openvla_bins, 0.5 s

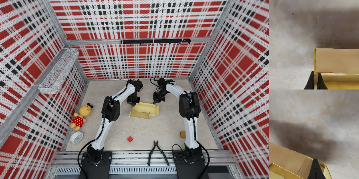R 174 114 965, -39 65 66, 91 36 19, 0. L -9 139 947, 0 72 69, 99 12 -12, 5. Camera 884, -2 -64 -77

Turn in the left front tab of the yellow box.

125 145 117 128 126 129 0 128 128 128 128 127 127 0
